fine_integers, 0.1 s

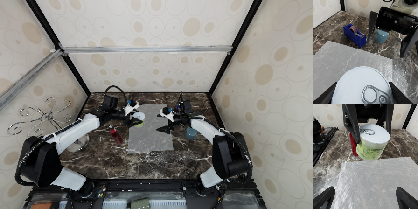R 314 -80 182, 5 93 -35, 100 -6 -1, 94. L 339 42 205, 21 -84 -50, -95 -30 11, 74. Camera -58 -57 797, 64 -1 -77, -1 -100 1
31426,-7960,18171,-15234,-14287,-10483,9362,33872,4220,20469,18637,-12797,9775,7370

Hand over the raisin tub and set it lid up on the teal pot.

31396,-6808,19818,-14216,-13833,-10814,9500,32281,2131,23860,15969,-13963,10285,6322
